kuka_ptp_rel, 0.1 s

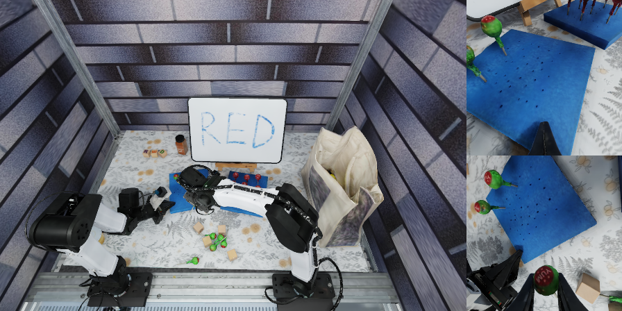R joints 57 107 79 -33 9 83, 272 69 111, 39 32 -86, -38 -80 -47, 25. L joints -3 94 15 39 41 32, 293 181 30, 55 -67 -50, -79 -61 -5, 0. Camera -142 -76 873, 64 0 -77, 0 -100 0

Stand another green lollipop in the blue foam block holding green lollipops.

R: PTP_REL {A1 -0.30, A2 0.10, A3 -0.51, A4 3.17, A5 0.19, A6 -4.07}
R: GRIP(0.0)
L: PTP_REL {A1 0.11, A2 -0.02, A3 0.01, A4 -0.09, A5 0.08, A6 0.10}
